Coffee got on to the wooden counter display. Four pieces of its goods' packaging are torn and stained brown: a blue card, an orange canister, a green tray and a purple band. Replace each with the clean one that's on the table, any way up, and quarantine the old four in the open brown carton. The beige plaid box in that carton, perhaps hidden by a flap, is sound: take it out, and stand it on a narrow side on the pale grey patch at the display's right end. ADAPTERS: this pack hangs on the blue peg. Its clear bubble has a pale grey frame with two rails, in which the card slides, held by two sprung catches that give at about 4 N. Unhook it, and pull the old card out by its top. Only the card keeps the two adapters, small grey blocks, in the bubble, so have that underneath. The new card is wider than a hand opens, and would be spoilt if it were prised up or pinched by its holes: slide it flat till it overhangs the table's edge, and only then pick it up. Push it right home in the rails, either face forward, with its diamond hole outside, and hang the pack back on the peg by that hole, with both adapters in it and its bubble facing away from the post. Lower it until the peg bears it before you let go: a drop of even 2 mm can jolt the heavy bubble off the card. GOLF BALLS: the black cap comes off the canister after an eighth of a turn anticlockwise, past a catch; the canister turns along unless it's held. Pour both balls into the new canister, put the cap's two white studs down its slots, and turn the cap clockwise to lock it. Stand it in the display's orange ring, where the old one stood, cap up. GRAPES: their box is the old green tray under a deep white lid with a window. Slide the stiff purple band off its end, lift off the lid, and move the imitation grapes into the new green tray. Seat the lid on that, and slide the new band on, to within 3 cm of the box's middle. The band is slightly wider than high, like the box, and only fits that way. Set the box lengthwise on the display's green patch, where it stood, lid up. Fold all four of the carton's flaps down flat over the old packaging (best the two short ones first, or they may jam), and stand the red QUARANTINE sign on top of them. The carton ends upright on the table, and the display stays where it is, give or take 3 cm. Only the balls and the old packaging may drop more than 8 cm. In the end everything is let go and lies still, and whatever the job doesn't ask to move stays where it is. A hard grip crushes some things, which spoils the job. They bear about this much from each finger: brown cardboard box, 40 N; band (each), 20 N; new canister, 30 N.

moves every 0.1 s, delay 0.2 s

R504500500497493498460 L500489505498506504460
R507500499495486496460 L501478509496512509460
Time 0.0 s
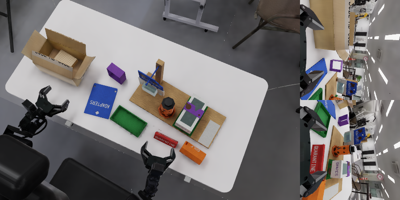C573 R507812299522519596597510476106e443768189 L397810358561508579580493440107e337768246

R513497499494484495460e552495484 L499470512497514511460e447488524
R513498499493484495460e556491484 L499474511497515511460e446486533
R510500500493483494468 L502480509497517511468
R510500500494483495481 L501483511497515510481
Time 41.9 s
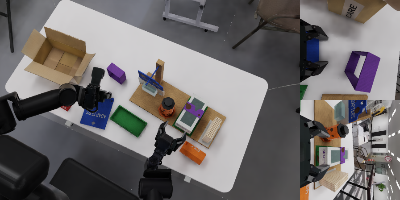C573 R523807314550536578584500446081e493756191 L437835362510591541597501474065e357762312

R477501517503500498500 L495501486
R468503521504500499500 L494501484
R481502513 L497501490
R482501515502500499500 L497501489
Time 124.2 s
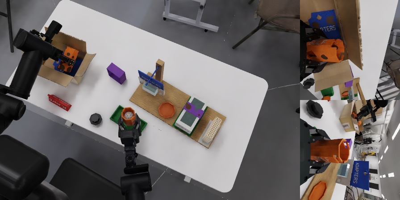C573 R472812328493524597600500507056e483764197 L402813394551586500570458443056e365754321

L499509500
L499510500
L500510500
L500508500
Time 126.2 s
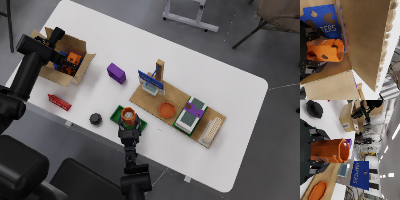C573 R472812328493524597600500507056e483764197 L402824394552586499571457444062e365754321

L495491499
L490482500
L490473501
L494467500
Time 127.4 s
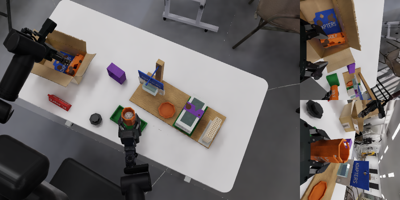C573 R472812328493524597600500507056e483764197 L402798387557582499560458432068e352757318

L511503466508515493500e481516471
L511502466508515493500e480513472
L508502468508514494500
L509503467508514494500
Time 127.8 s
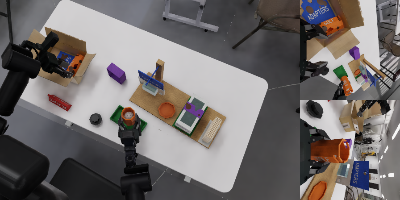C573 R472812328493524597600500507056e483764197 L408798374565576495538462416068e345765306

L510505466508514493500
L510507467508514493500
L509511467507514493500e483504474
L509514467507514493500e482502477
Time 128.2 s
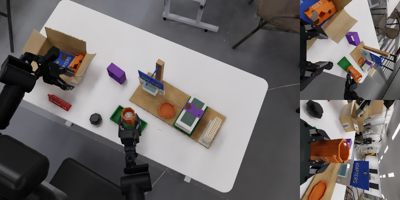C573 R472812328493524597600500507056e483764197 L413799359571569489512473404068e339769294

L507519468508513495500
L509521468507513495500
L506516478503509496500
L505518480503508497500
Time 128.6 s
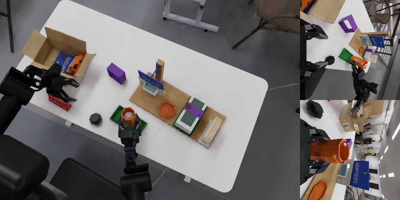C573 R472812328493524597600500507056e483764197 L417803348575564483492484402068e335770286

L506519480505509496500
L506520478504508496500
L503512488502504498500e492498498
L502510489501504499500e493497501
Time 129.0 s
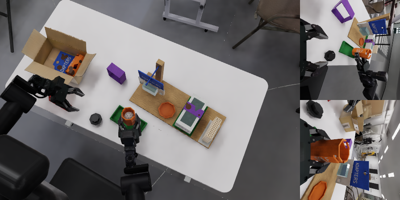C573 R472812328493524597600500507056e483764197 L419810340576561477478492403068e333771281

L501510490503505499500
L503511489502504498500
L502509492501503499500
L501507493501503499500
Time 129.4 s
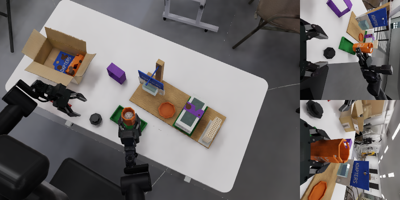C573 R472812328493524597600500507056e483764197 L421814335577559475471496404068e331770280

L502506494502503499500
L501506495501502499500
L501506495501502499500
L501506494501502499500
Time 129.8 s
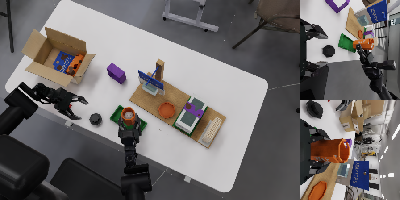C573 R472812328493524597600500507056e483764197 L422816333577558473467499406068e331770280

L501504496
L500502499
hold
hold
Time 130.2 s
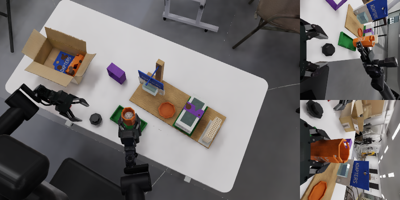C573 R472812328493524597600500507056e483764197 L422818331577557471465500406068e331770280

hold
R500500500500500500490 L508508498500500500486
L515514495500500500486
L516512494500501500490
L513509496
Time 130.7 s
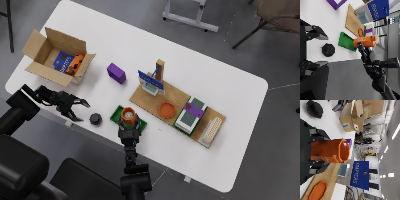C573 R472812328493524597600500507056e483764197 L424820331577558472465500406060e332771280

L511508497
L509507496
L506504498e498499506
L505503498e496498507
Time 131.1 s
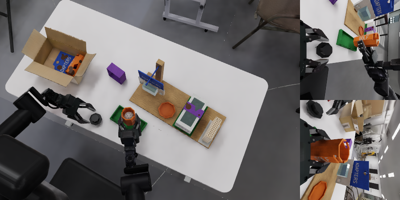C573 R472812328493524597600500507056e483764197 L429824329576558471465500406055e335772281

L504504498
L505504497
L506504498
L506504498
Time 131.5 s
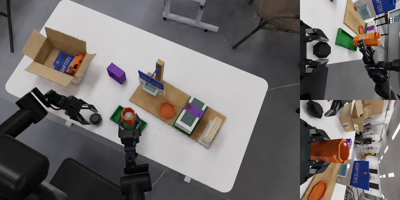C573 R472812328493524597600500507056e483764197 L431825328576558471464500407055e335771282

L503502499
hold
hold
hold
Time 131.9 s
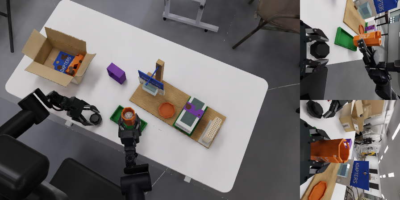C573 R472812328493524597600500507056e483764197 L433827327576558471464500407055e337772282

L500500500500500500471
L500500500500500500471
L500500500500500500481
L500500500500500500492
L500500500500500500492
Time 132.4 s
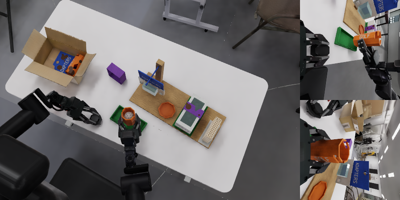C573 R472812328493524597600500507056e483764197 L433827327576558471464500407034e336772282

L500500500500500500492
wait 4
L502483500
L504465500500499500490
L514454500501496499490
L522454498500493500490
L527451496500493499490
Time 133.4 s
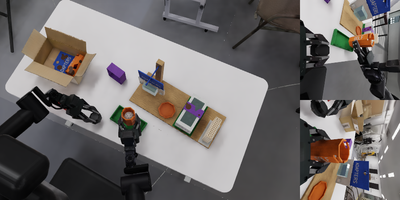C573 R472812328493524597600500507056e483764197 L434818328577558473466500406034e336772281

L528450495500494498490e509501505
L529450496501493498490e511501512
L529451496501493499490
L536455495501492499490
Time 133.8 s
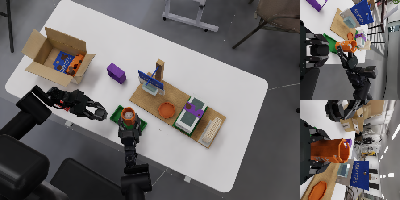C573 R472812328493524597600500507056e483764197 L444799327579558481478499402034e341773280

L542459495501490498490
L539470494500491498490e532500512
L532481494500494498490e523498512
L524489496501495499490
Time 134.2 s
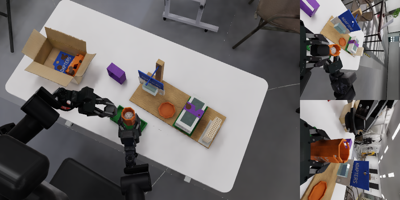C573 R472812328493524597600500507056e483764197 L458784326581558494493499400034e352774283

L520492496500496499490
L516494496500497500490e512498506
L509496498e504498510
L507499499500499500490
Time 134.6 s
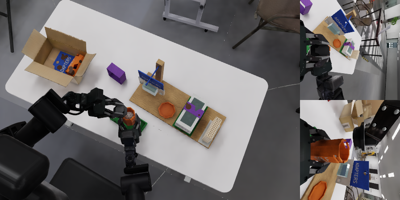C573 R472812328493524597600500507056e483764197 L468780325582557500501500400034e360773285

L507501500500498500490
L508502497500498500490
L507502498
L507503498500498500490e500499506
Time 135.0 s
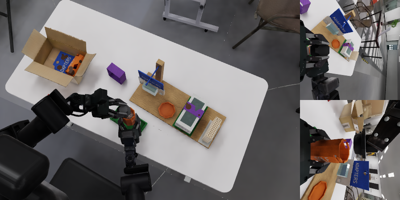C573 R472812328493524597600500507056e483764197 L471779325582557503504500400034e362773286

L507502499e500498508
L504501500500499500490
L503501499
L501500498
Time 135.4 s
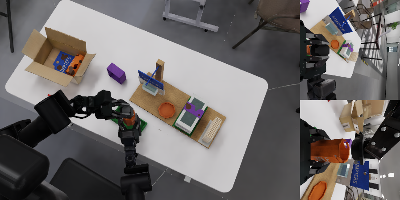C573 R472812328493524597600500507056e483764197 L473780324582557505507500400034e363773287

hold
hold
L500506501493500500490
L500512504486500499490
L499513507487500499490
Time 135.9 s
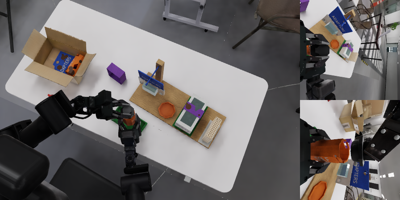C573 R472812328493524597600500507056e483764197 L474781324582557504507498400034e364772287

L499512506491500499490e497498508
L499510504496500500490e493498511
L497508507
L499504504502500500490
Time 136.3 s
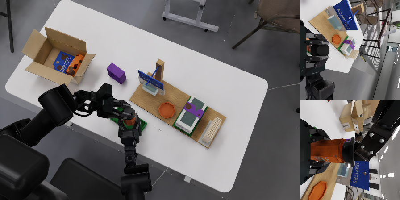C573 R472812328493524597600500507056e483764197 L474786325583556494506482402034e365772287

L500502504503500500490
L500503500508500501490e488499509
L500504497513499502490e483499509
L498505497512500502490
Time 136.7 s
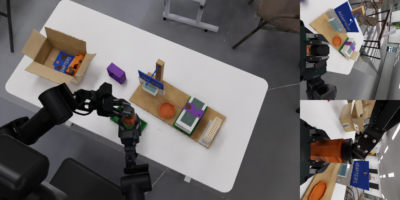C573 R473812328494524597600499507056e483764197 L474787326583556497506485401034e363772289

L499505497509501501490
L499507498505500501490
L499508498
L499507499e493498506
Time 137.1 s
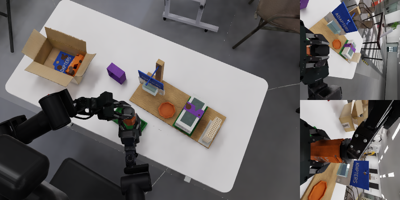C573 R473812328493524597600500507056e483764197 L474789325582557506507500400034e358772292

L499505500e494498508
L499503500
L499502500
L499503500
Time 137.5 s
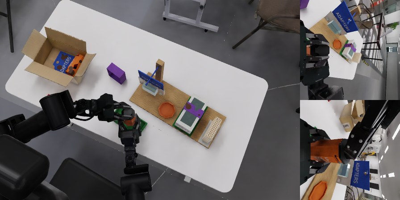C573 R472812328493525597600500507056e483764197 L474790325582557506507501400034e356771293

L499503500
L499502500
L499502500
L499502500
L499502500500508500490
L499501499500515500490
L499500500500517501490
L499500500501518501490
L500500500501518501490
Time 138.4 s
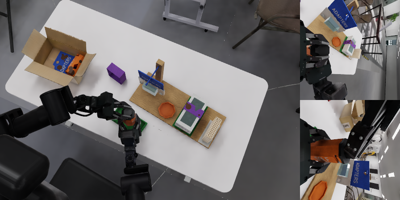C573 R472812328493524597600500507056e483764197 L474790325582557494493500400034e354769299

L500501500501518501490
L500501501500518501490
L500501501500517501490
L500500500501517500490
